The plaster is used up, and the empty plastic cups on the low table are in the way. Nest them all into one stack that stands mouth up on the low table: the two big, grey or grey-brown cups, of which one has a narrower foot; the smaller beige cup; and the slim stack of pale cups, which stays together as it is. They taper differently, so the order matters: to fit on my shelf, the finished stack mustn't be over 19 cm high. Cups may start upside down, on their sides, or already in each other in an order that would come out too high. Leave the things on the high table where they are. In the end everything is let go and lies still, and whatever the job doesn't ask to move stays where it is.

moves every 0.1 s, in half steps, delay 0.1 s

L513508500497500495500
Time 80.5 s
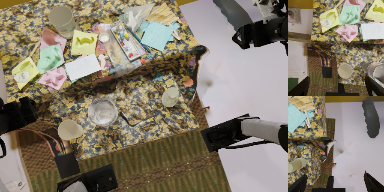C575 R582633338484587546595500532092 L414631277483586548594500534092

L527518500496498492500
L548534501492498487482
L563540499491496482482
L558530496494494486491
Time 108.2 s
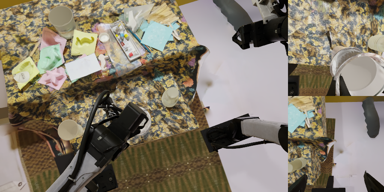C575 R582633338484587546595500532092 L486672271507595530587480545005

L489526494
L489520494
L487516494
L489514494499502502514
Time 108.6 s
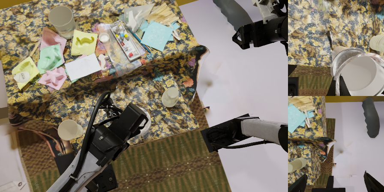C575 R582633338484587546595500532092 L486674271507595530587480545005

L489514494499502502513
L489512494499502502508
L489512494
L491510495
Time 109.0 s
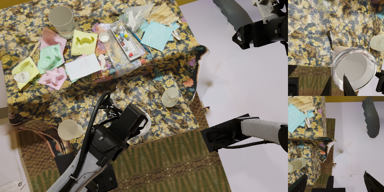C575 R582633338484587546595500532092 L486675270507595530587480544018

L492506498
L496504499
hold
hold
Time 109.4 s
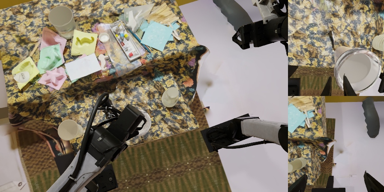C575 R582633338484587546595500532092 L485676270506595529588481544018

hold
L500488500
L500478500
L496450501
L497422503
L482418509509500499505
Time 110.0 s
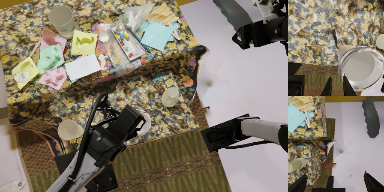C575 R582633338484587546595500532092 L483672268504596527588484545018

L466430508512500502505
L441460502514500509519
L428478502515500511517
L437492499511500512508
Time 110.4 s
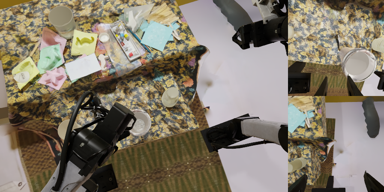C575 R582633338484587546595500532092 L475664269502594534587482545039

L433512493505500516520
L427520491505500518520
L437516492505500516509
L437514494507502517520
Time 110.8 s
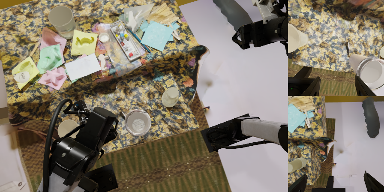C575 R582633338484587546595500532092 L463666267495593537587486547058

L430520494507500519520
L439520493503500516509
L437520492505502518513
L432526495506502521513
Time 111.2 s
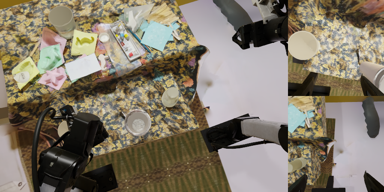C575 R582633338484587546595500532092 L453669266487590541587490549084

L435526492504504520506
L444526492502504520500
L454526493503504516500
L458526493501504515500
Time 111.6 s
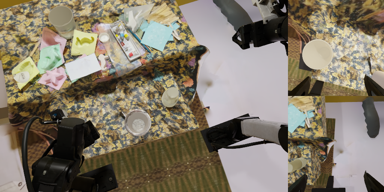C575 R582633338484587546595500532092 L442674265479587545586495550090

L466522493500504513500
L474518496499504510500
L482514498499504508500
L486512498500504506500
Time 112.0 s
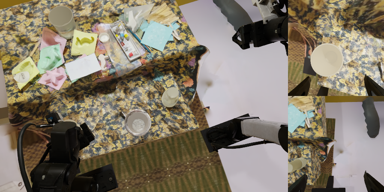C575 R582633338484587546595500532092 L437677265474584547587498550090

L488512498
L486514498499500504500
L488514498499500502500
L490516497499502502500
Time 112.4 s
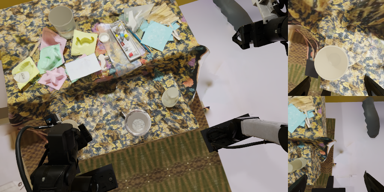C575 R582633338484587546595500532092 L435678264472583548586500550090

L496510499
L502506501
L506504502
L506504502
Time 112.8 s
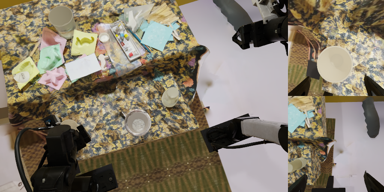C575 R582633338484587546595500532092 L433679264471583548586501550090

L506504502
L506504502
L506504502
L504502501
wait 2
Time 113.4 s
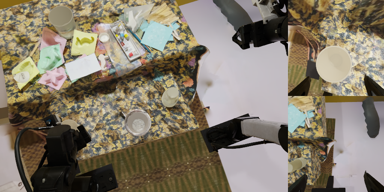C575 R582633338484587546595500532092 L434680264472583549587501549090

hold
hold
hold
L496506505
L491512510
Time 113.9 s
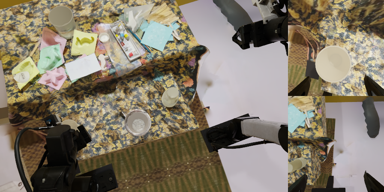C575 R582633338484587546595500532092 L434679264472582549587500550090

L487524513
L487532513
L491532510
L494524506
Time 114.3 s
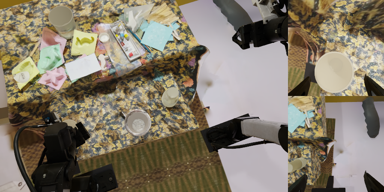C575 R582633338484587546595500532092 L431683267471582550586500551090

L496520505
L498518506
L498518506
L496520505
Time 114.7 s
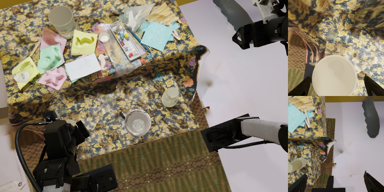C575 R582633338484587546595500532092 L430686269472583549587500550090

L497516503
L497514501
L499512502
L500510500
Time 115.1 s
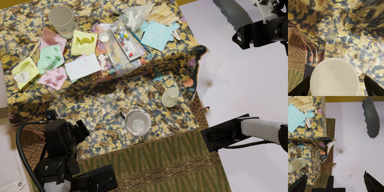C575 R582633338484587546595500532092 L430688270472583549587500550090

L501508498
L500506500500500500495
L500504500500500500495
L501504498498500499491
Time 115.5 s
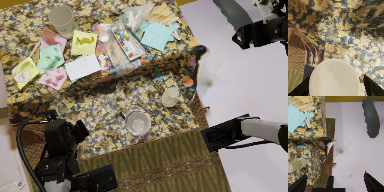C575 R582633338484587546595500532092 L430688270472583549587500550087

L501502498498500499491
L501502498500500500491
L500502500500500500491
L500502500500500500491
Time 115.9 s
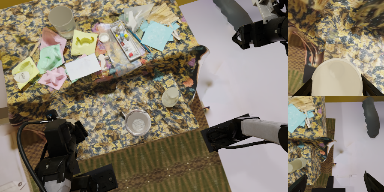C575 R582633338484587546595500532092 L430689269472583548587500550073

L500500500500500500491
L500500500500500500495
L500500500500500500495
L500500500500500500495
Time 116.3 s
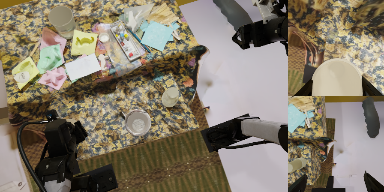C575 R582633338484587546595500532092 L430689269472583548587500550073

L500500500500500500506
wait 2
L502490501
L502478501
L520450504501504498500
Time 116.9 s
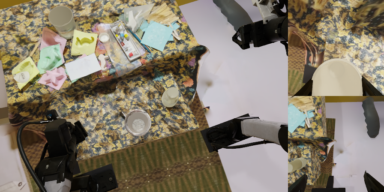C575 R582633338484587546595500532092 L430688269472583548587501550073

L534420511503506499500
L560390523509510499500
L574374530513510500500
L584374525510508501500
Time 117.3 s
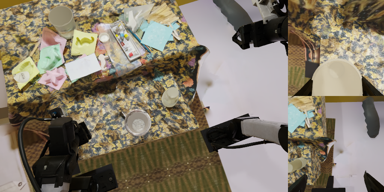C575 R582633338484587546595500532092 L440678268479587546592502539073

L585376523511502504500
L586378526516500503500
L586378528518496502500
L591386529521496500500
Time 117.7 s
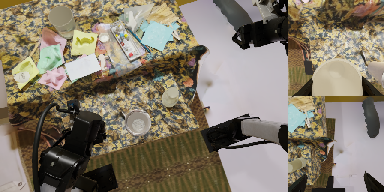C575 R582633338484587546595500532092 L457662270483587546596504527073

L599394532522496497500
L592418528520492496500
L582438525518490495500
L577450523516490495500
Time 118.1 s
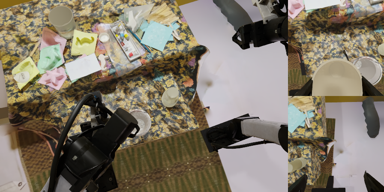C575 R582633338484587546595500532092 L473651273485585550597504523073

L551458518516492497500
L547468517514492496500
L544474514511492497500
L550478514509494499500
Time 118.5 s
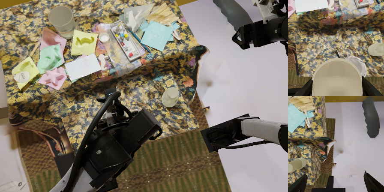C575 R582633338484587546595500532092 L484649275485584552597502524073

L542480512509494499500
L536478512511494497500
L524478510511494497500
L520478511511496497500
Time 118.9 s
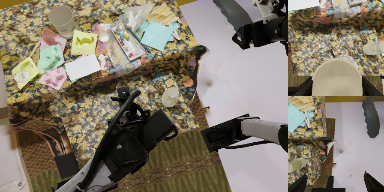C575 R582633338484587546595500532092 L491650276485585551597503524073

L518480510509496499500
L520480509509496499500
L520482509509496499500
L520482509509496499500
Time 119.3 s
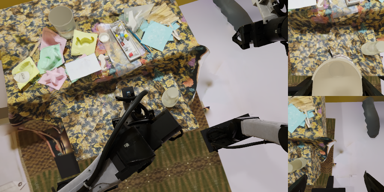C575 R582633338484587546595500532092 L493651276485585551597502524073

L516480509509496499500
L512478508509496499500
L506478508511498499500
L504476508511498499500
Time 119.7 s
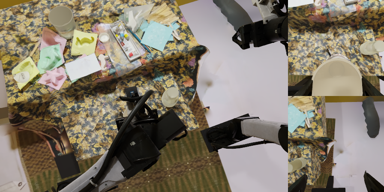C575 R582633338484587546595500532092 L495651276485585551597502525073

L502478507508498501500
L502478507508498501500
L502482507508498501500
L501490504
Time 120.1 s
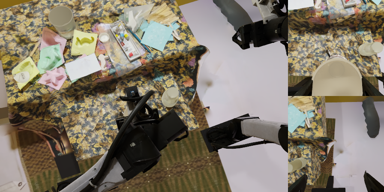C575 R582633338484587546595500532092 L496649277485583553597501525073

L501494503
hold
hold
hold
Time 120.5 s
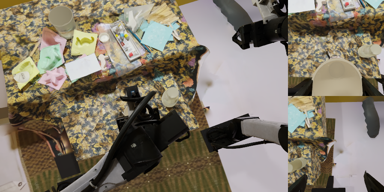C575 R582633338484587546595500532092 L496648277484582555597501526073

hold
L498510499
L496520499503500499500
L490546497
L485568495501500503500
L482580492
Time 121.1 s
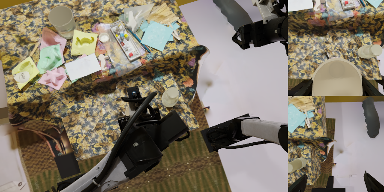C575 R582633338484587546595500532092 L496654278484582555597501526073

L482578492
L482558490
L484548491
L487542494
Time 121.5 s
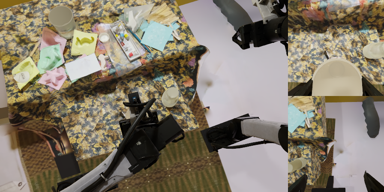C575 R582633338484587546595500532092 L496665278484582555596502526073

L485542493
L486538491
L486530491
L485524493
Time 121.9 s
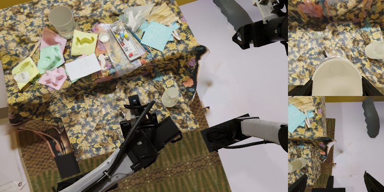C575 R582633338484587546595500532092 L495671278484582555596502526073

L487522494
L487522494
L487520494
L485520493
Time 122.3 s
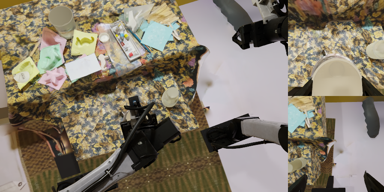C575 R582633338484587546595500532092 L495673278484582555597501526073

L487518494
L487514494
L487510494
L487510494500500500519
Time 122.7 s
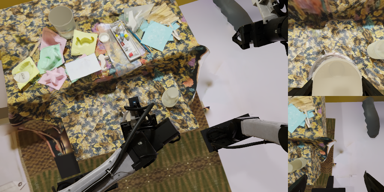C575 R582633338484587546595500532092 L495675278484582556597501526073

L487510494500500500519
L491506495500500500511
L495502496
hold
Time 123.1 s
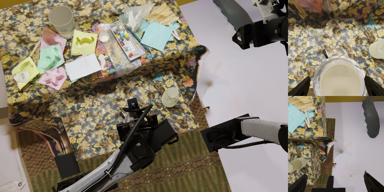C575 R582633338484587546595500532092 L494676277484581556596501526091

hold
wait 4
L502490494
L504480489
L514460482502500501500
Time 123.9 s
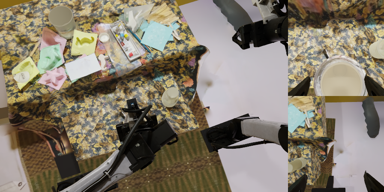C575 R582633338484587546595500532092 L493676276483582555597503526091

L530440478504500499500
L562438503511500497500
L581454524515498500500
L567480528509498505500
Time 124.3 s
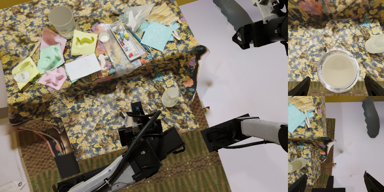C575 R582633338484587546595500532092 L498668273484580557597503523091

L563494533508498507495
L568494543509498505495
L581498549510500503500
L556502535507500504500
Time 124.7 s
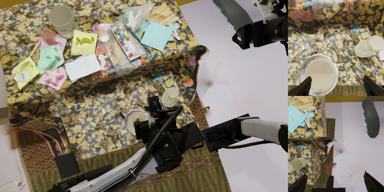C575 R582633338484587546595500532092 L510668280481577561597506523087

L556506535508500502495
L567506540509500499495
L581512549511500497500
L559514534507500498500
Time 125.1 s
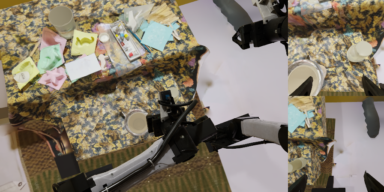C575 R582633338484587546595500532092 L519669286481575564597505524082

L550520529506500500500
L546522527507498498500
L550526529507498498500
L543528522
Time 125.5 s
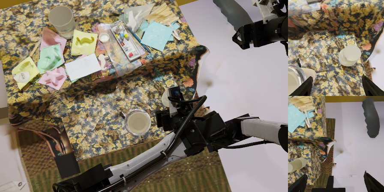C575 R582633338484587546595500532092 L525673290481573566597504524082

L538522521
L532514517503498497500
L527514513
L525514512
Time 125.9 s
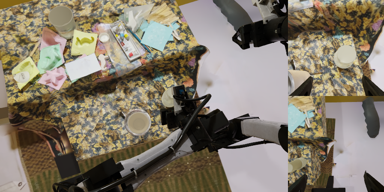C575 R582633338484587546595500532092 L528676292481573566597504524082

L525518514503496497500
L525520514
L523520514
L522516511
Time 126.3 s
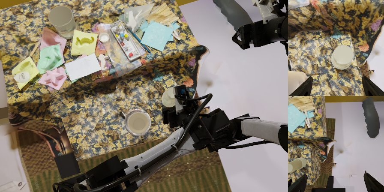C575 R582633338484587546595500532092 L530678292481572566597503525082

L518510510
L516506509
L516506509
L517506507
L517506507
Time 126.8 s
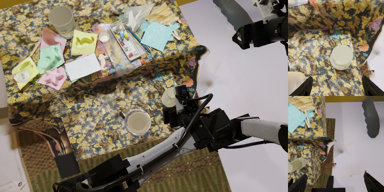C575 R582633338484587546595500532092 L531678293481572567597503525082

L511506506
L506504502
hold
hold
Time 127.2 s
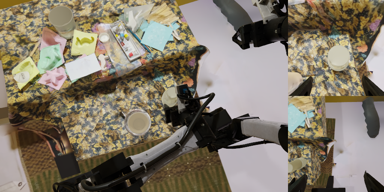C575 R582633338484587546595500532092 L532679294481572567597502526082

hold
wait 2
L501508504
L498516512
L493532523
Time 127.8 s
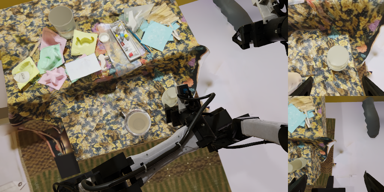C575 R582633338484587546595500532092 L533680294482572567597500526082

L486546531
L476546524495500509500
L466554521493500515500
L470550520494502511500
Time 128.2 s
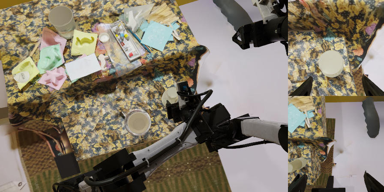C575 R582633338484587546595500532092 L534683299483570569596497527082

L473548519493502510500
L470544514492502512500
L473540512493502510500
L474538508493502510500
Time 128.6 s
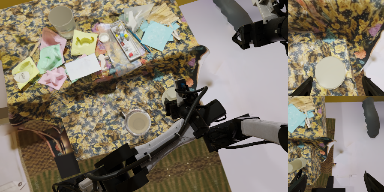C575 R582633338484587546595500532092 L533686302483570569596497527082

L474538508493502510500
L475540507491502510500
L475538505491502510500
L476536503491502508500
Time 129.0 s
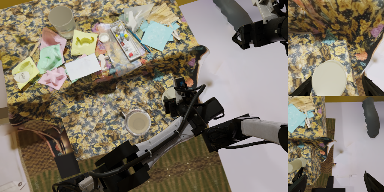C575 R582633338484587546595500532092 L533688304483570570596498527082

L476534503491502508500
L477532499491502508500
L478530497491502508500
L480530496491502508495
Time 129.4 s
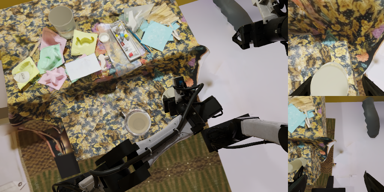C575 R582633338484587546595500532092 L532689305482569570596498527082

L480528496491502508495
L480528496491502508491
L480526496492502506491
L484520497492502504491
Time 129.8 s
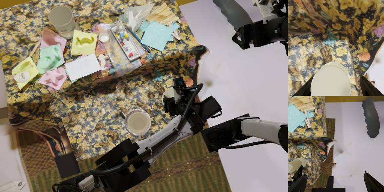C575 R582633338484587546595500532092 L531691305481570569597500526071

L490512497495502503491
L499502497497500501491
L501500498500500500491
L500498500501500498491
